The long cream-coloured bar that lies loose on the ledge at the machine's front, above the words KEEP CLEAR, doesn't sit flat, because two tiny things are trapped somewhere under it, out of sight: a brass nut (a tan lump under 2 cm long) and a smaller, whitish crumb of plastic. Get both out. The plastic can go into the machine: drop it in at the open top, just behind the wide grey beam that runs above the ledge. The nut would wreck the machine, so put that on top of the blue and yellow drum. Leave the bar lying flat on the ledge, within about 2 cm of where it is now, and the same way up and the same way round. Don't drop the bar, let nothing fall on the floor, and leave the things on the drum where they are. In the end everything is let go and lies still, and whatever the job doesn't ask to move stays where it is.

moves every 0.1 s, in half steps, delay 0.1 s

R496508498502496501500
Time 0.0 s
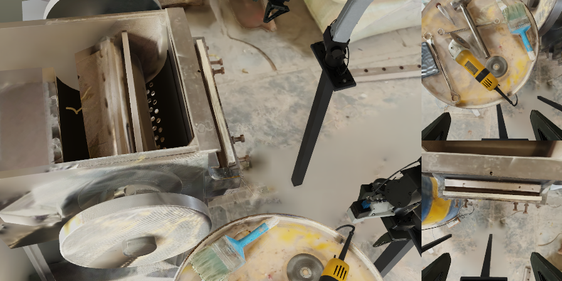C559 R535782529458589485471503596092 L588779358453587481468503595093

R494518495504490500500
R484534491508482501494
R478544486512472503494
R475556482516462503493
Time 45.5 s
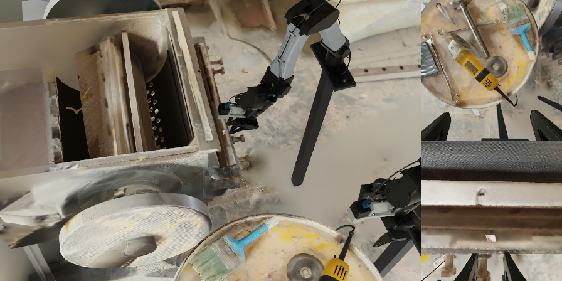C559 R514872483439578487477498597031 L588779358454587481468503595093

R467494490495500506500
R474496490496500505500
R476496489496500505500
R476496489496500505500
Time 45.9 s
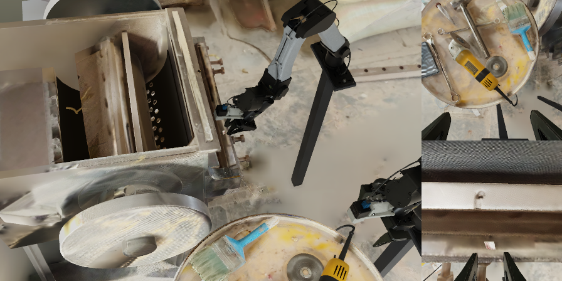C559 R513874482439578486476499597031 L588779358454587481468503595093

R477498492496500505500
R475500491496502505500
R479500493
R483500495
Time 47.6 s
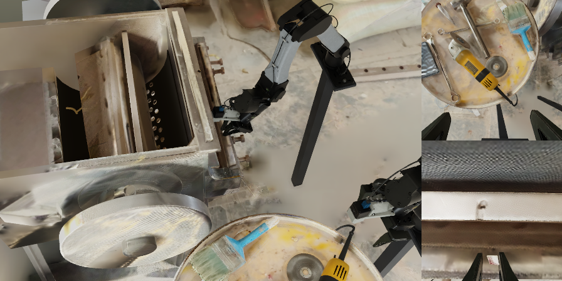C559 R510875481437576484476500597017 L588779358454587481468503595093

R501500503500500500492
R501500503500500500494
R502500501500500500495
R502500501500500500495
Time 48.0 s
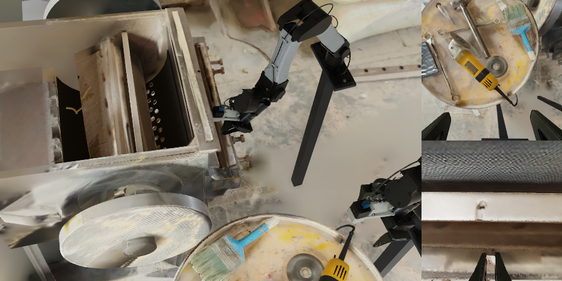C559 R510875481437576484477500597011 L588779358454587481468503595093

R502500501500500500495
R502494501500500500506
R502486501
R505476502
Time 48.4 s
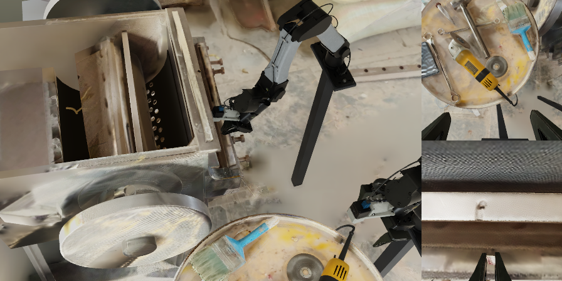C559 R510875481437576484477500597011 L588779358454587481468503595093

R508466501
R510458502
R507450499
R501452494495500506500
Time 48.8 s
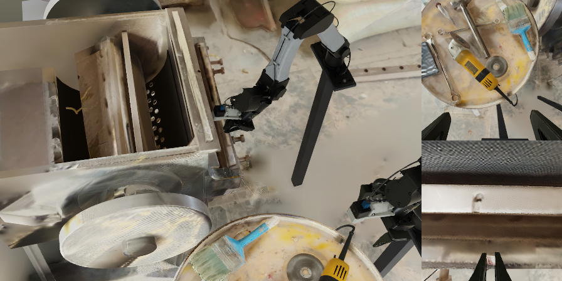C559 R512874483440579487477499597011 L588779358454587481468503595093

R496458489495500506500
R496468489495500506500
R496470489495500506500
R494470489495500506500
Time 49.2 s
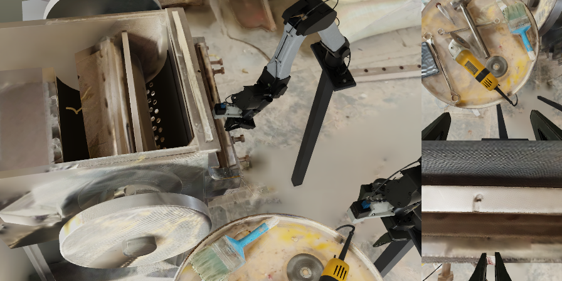C559 R512872483440579487477499597011 L588779358454587481468503595093

R494470489495500506500
R496474489495500506500
R498484495
R501494498
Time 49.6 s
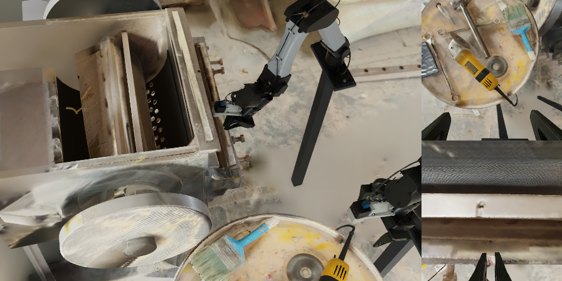C559 R511869482438577485477500597011 L588779358454587481468503595093

hold
hold
hold
R505484502504496500500
R512472508507492499500
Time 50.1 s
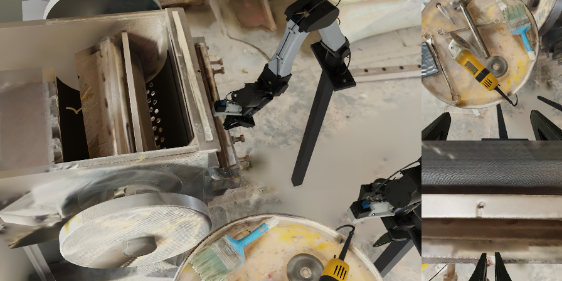C559 R512868482438577485477500597011 L588779358454587481468503595093

R525444513513482499500
R534426517518474499500
R530402522522464499500
R523386523525458498500
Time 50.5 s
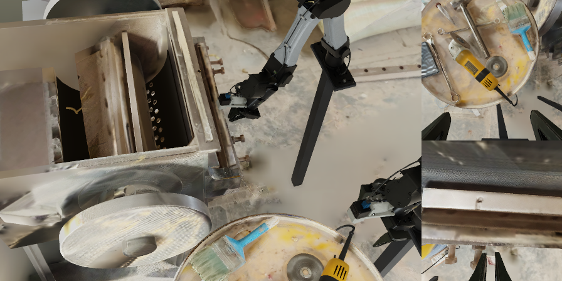C559 R516859486440579486471494596011 L588779358454587481468503595093

R507378523528452497500
R480366520526450501500
R459356514523448503500
R455356513523446503500
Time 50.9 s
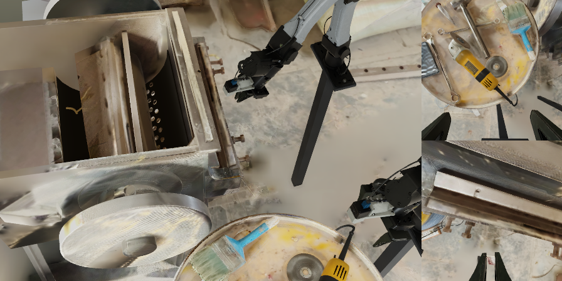C559 R520840492448584488452482586011 L588779358454587481468503595093

R441376511521448503500
R426394509520450504500
R416430502519454502500
R413468499521458496500
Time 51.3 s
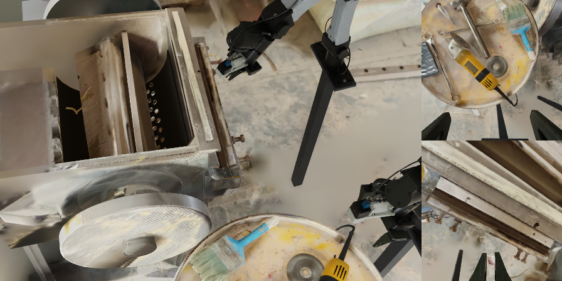C559 R509816496448585487435471571011 L588779358454587481468503595093

R414500497521460492500
R410508495518462493500
R408508494518464495500
R408512494518464495500
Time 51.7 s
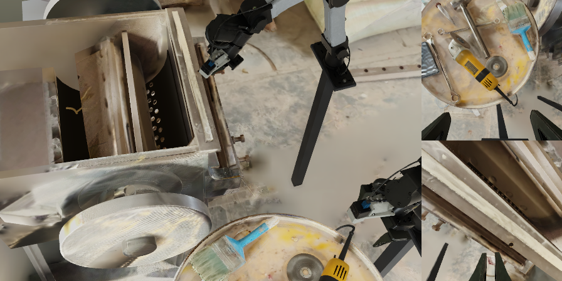C559 R496815497453588489425466556011 L588779358454587481468503595093

R408514494518464495500
R409516497516464494500
R409522497516466494500
R416526498515468496500
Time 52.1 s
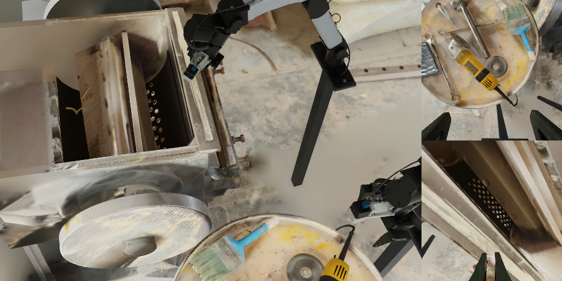C559 R483815496456589491418464543011 L588779358454587481468503595093

R435528498511474496500
R449534497506480496500
R456536496502486495500
R460540497501490494500
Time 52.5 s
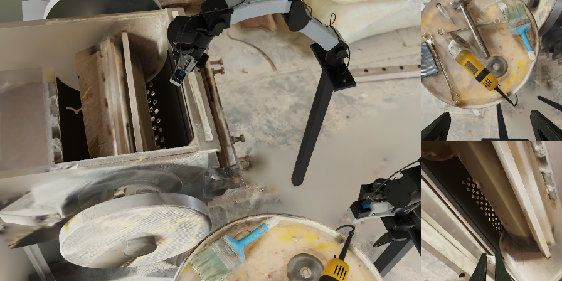C559 R473816496457590493414461532011 L588779358454587481468503595093

R464544497501492494500
R470542500500492496500
R476540500498494495500
R480540500498494495500
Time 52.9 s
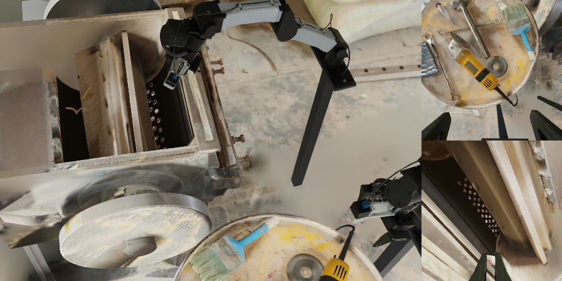C559 R469818495457590493413461530011 L588779358454587481468503595093

R482542501498494495500
R483546499499494493500
R483542499499496493500
R488540501499496493525
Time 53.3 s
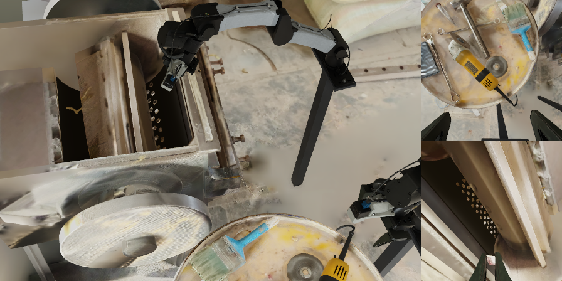C559 R467820494456590493413460530011 L588779358454587481468503595093

R492536503497496492525
R494532504497496492514
R494530504499496493500
R496534505499496493500
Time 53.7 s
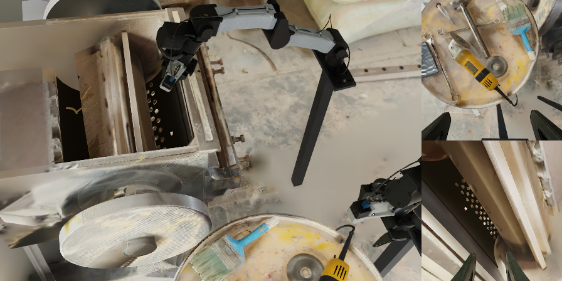C559 R466820494456590492413460530035 L588779358454587481468503595093

R497532503500496491500
R500520500498498495500
hold
R499494497
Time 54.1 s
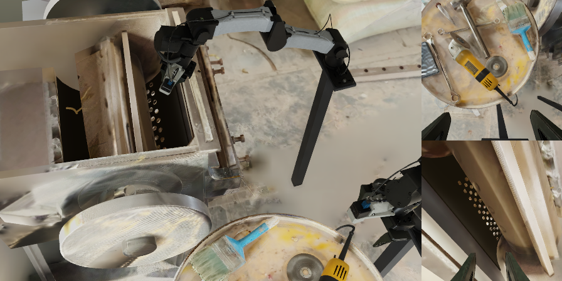C559 R466825495460591491411464529035 L588779358454587481468503595093

R499494497
hold
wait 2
R506494505503494497500
R512488508506490496500
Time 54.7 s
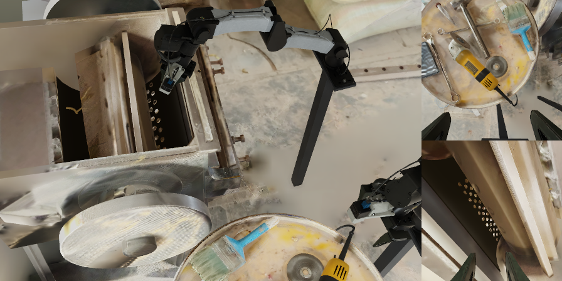C559 R466824495460591491411464529035 L588779358454587481468503595093

R523474517509480495500
R530458522511474494500
R542444529515464496500
R550428535516456498500
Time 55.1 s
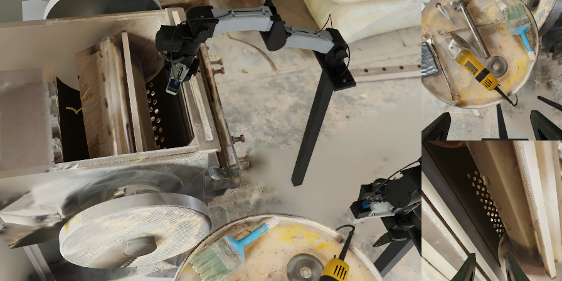C559 R472827498470595493405472516035 L588779358454587481468503595093

R533422524509466504500
R534432522508466508500
R540456522509468504500
R548472526509468500500
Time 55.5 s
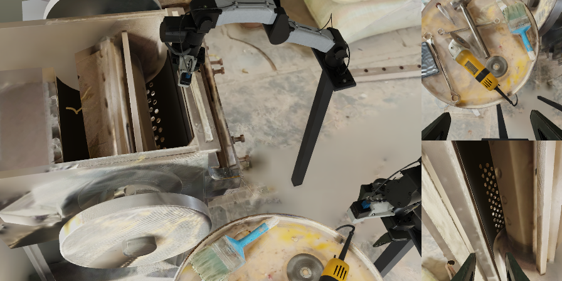C559 R477822502473596494404473498035 L588779358454587481468503595093

R546478525510472498500
R535482520507476499500
R526486516506480501500
R523486512505482502500
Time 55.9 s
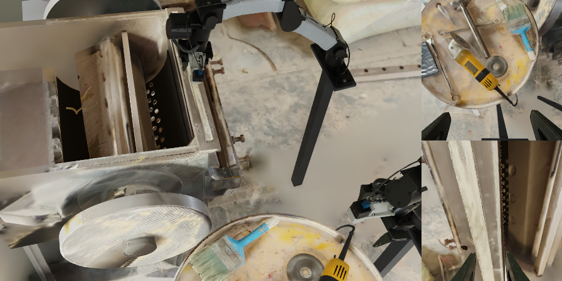C559 R483822505478597495404477486035 L588779358454587481468503595093

R519480511503486503500
R516480509502490505500
R511484509501494507500
R510488507500496504500
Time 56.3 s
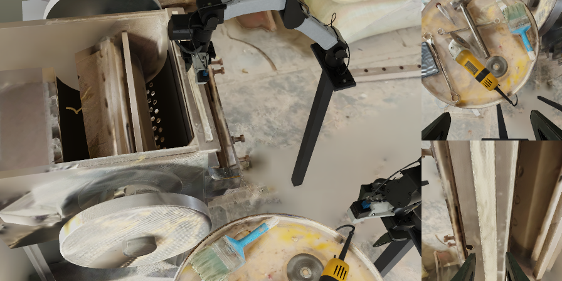C559 R484824506479598496405478479035 L588779358454587481468503595093

R510486507
R508480506
R508480506
R506478505
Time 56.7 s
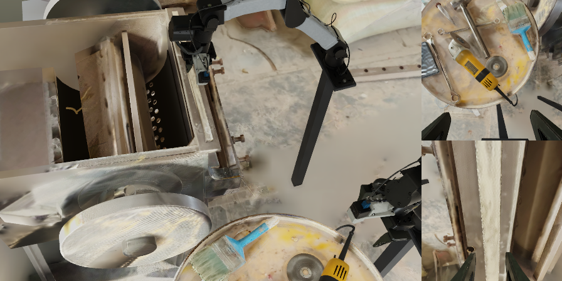C559 R485825507480598496405479478035 L588779358454587481468503595093

R506476505499498506500
R507474503499498506500
R505476502
R504484502
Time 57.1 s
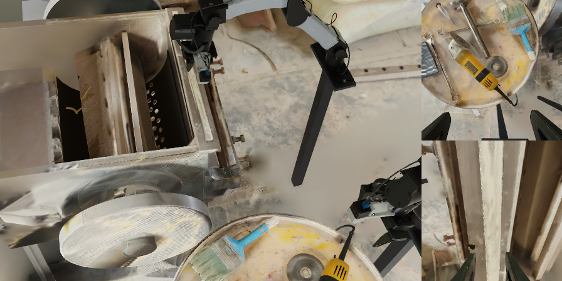C559 R485823507478597495405477477035 L588779358454587481468503595093

hold
R501506503
R499506502
hold
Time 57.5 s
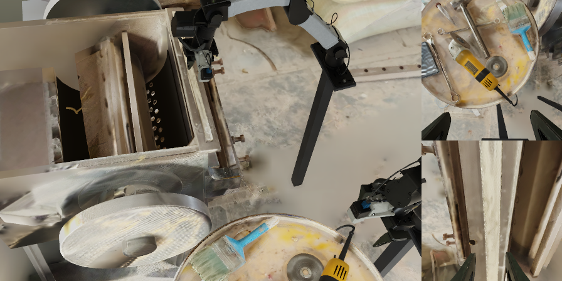C559 R486822507477597495405477477035 L588779358454587481468503595093

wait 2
R496514498
R495526498500496500500
R496536498501494498500
R498536499502492496500
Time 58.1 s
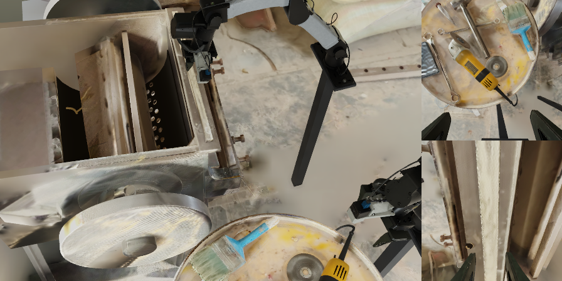C559 R485824507476597495406476476035 L588779358454587481468503595093

R498530499501494498500
R498526499
R501526498
R499522497
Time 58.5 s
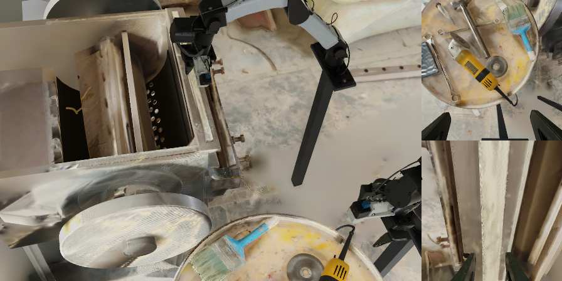C559 R484828507476597495407476474035 L588779358454587481468503595093

R501520498
R501522498
R499524497
R499520497
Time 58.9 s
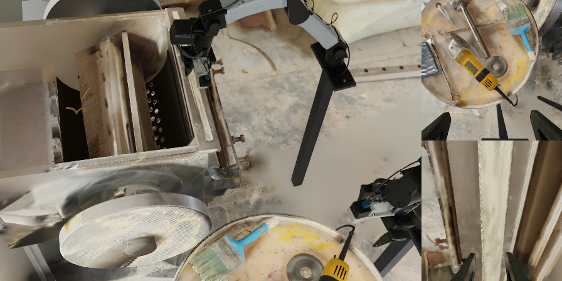C559 R483830507475597495407475474035 L588779358454587481468503595093

R501518498
R503518499
R503518499
R503518499
R503516499
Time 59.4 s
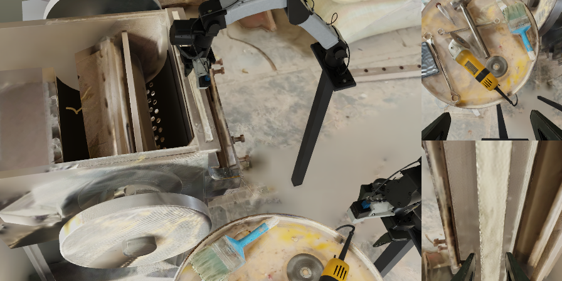C559 R483831507476597495407475474035 L588779358454587481468503595093

R501514498
R501514498
R501514498
R500514500
R500512500
R500510500
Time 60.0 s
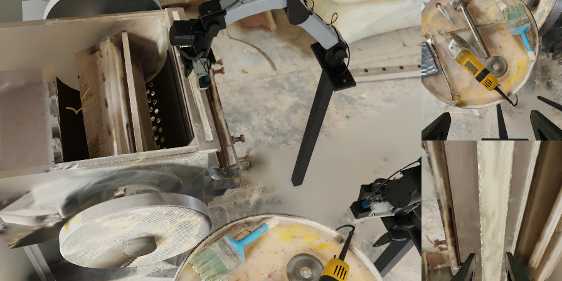C559 R484831507476597494407476474035 L588779358454587481468503595093

R500506500
R500506500
R500506500
R500506500
R500506500
R500506500
R500506500
R500506500
R500506500
R500506500
R500510500
R500512500
R500512500
R502512501
R502512501
R502512501
R502512501
R502512501
R502512501
R502512501
R502512501
R502512501
R502512501
R502512501
R502512501
R502512501501498498464
R502512501501498498464
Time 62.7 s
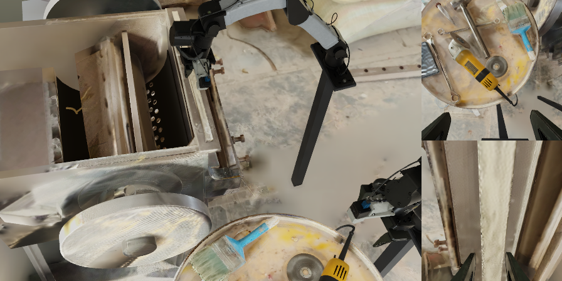C559 R484832507477597494407476474023 L588779358454587481468503595093

R500510500501498498477
R500510500501498498477
R500510500501498498477
R500504500
R498496499
R500484500
R502472501
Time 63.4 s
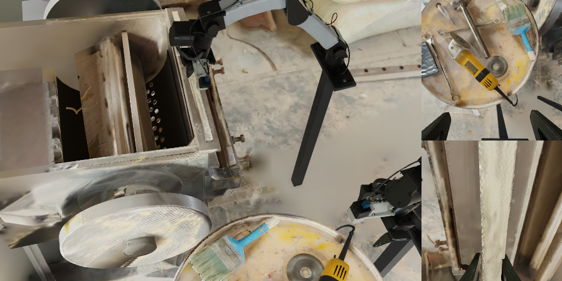C559 R484832507477597494406477474023 L588779358454587481468503595093

R502462501
R502450501
R500452500499496506490
R500452500500496509490
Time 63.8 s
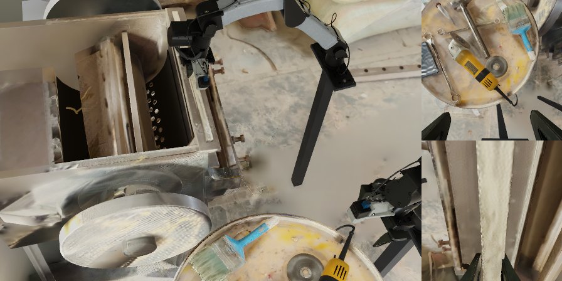C559 R484832507480598494405480475023 L588779358454587481468503595093

R496452498500496511490
R496452498500496511490
R496452500500496511490
R496452498500496511490
R496454498500496511490
R492454499500496511490
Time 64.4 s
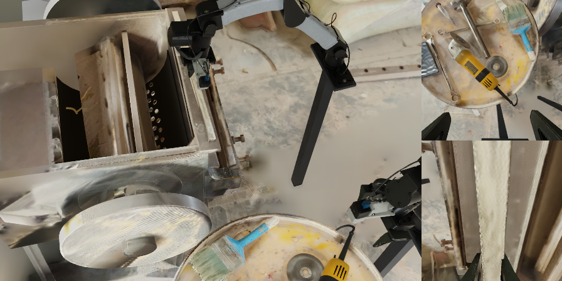C559 R485832507483598495405482474022 L588779358454587481468503595093

R488456497499498513490
R484456497498500514490
R482456496497500516490
R482458496497500516490
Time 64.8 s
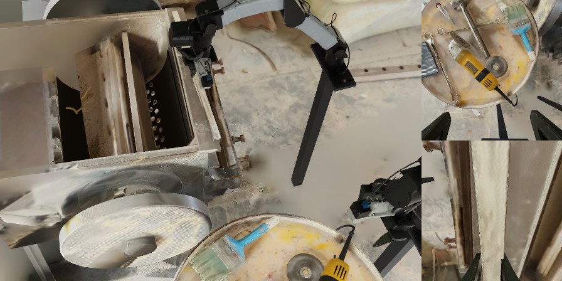C559 R487832507485599495405484472022 L588779358454587481468503595093

R484460497498500514490
R490462498500500511490
R495466498499502508490
R499474502499502506490
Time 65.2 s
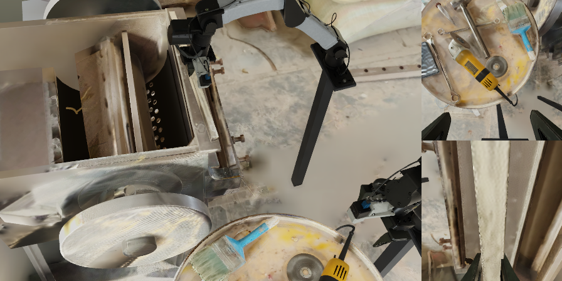C559 R484829506480598493406479472021 L588779358454587481468503595093

R503482503
R505486504
R505486504
R505488504
R505494504
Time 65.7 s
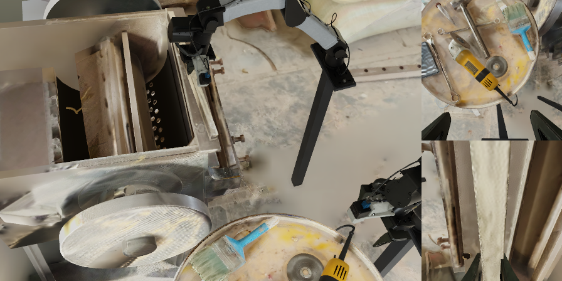C559 R484827506479597493406478472021 L588779358454587481468503595093

R503502503
R503508503
R503512503
R503512503
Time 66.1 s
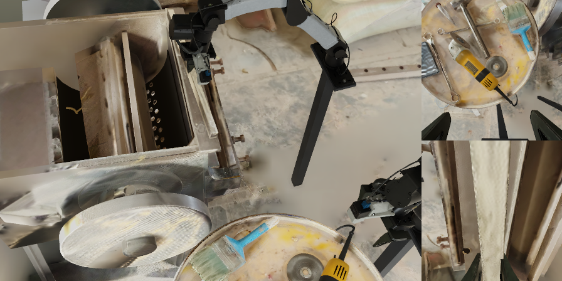C559 R484825506477597493407476473021 L588779358454587481468503595093

R504512502
R504510502
R501508503
R499504502
